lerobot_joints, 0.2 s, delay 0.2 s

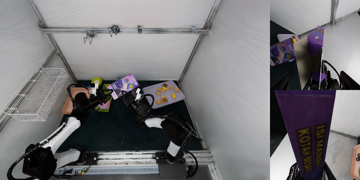R joints 43 98 44 76 1 79, 347 21 317, 68 63 37, 40 11 -91, 26. L joints -17 68 45 21 38 -65, 333 104 329, 59 -81 -2, -30 -25 92, 87. Camera -125 -41 927, 63 -2 -78, -2 -100 1
{"right_j1.pos": 43.3, "right_j2.pos": 98.4, "right_j3.pos": 44.4, "right_j4.pos": 76.1, "right_j5.pos": 0.7, "right_j6.pos": 78.6, "right_grip.pos": 28, "left_j1.pos": -17.0, "left_j2.pos": 67.8, "left_j3.pos": 44.9, "left_j4.pos": 20.9, "left_j5.pos": 37.7, "left_j6.pos": -65.2, "left_grip.pos": 93}

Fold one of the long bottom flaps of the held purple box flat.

{"right_j1.pos": 43.3, "right_j2.pos": 98.4, "right_j3.pos": 44.4, "right_j4.pos": 76.1, "right_j5.pos": 0.7, "right_j6.pos": 78.6, "right_grip.pos": 22, "left_j1.pos": -19.0, "left_j2.pos": 67.8, "left_j3.pos": 50.5, "left_j4.pos": 13.9, "left_j5.pos": 35.7, "left_j6.pos": -65.1, "left_grip.pos": 94}
